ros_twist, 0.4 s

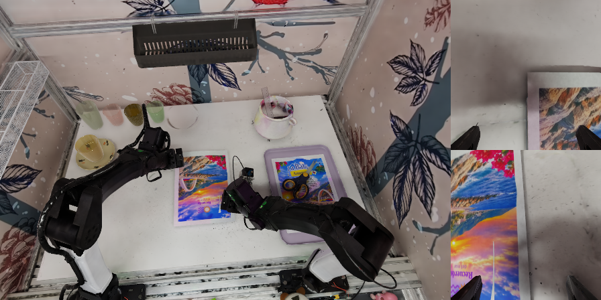R 275 -93 38, 58 26 -78, -6 -93 -35, 78. L 435 134 63, 49 -18 -86, -1 -98 20, 90. Camera -93 -41 903, 55 -4 -83, -8 -100 -1

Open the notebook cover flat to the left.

right_twist: {linear: {x: 0.068, y: -0.029, z: 0.017}, angular: {x: 0.42, y: 0.04, z: 0.09}}
right_gripper: {position: 0.064}
left_twist: {linear: {x: -0.044, y: 0.134, z: 0.030}, angular: {x: 0.09, y: -0.01, z: -0.06}}
left_gripper: {position: 0.091}
